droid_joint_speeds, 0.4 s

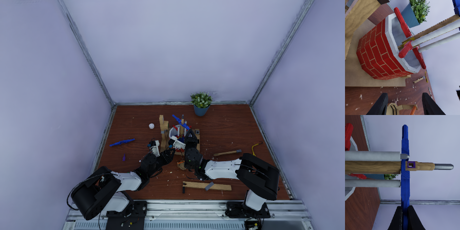R joints 60 101 46 56 64 -90, 332 -28 220, 100 -7 1, -1 0 100, 11. L joints -39 80 11 52 2 -59, 267 81 112, 73 -63 -28, -15 -54 83, 50. Camera -104 50 895, 64 3 -77, 1 -100 -3

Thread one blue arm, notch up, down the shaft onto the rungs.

[0.00, 0.00, 0.00, 0.01, 0.00, 0.00, 0.73, 0.00, 0.00, 0.00, 0.00, 0.00, 0.00, 0.46]
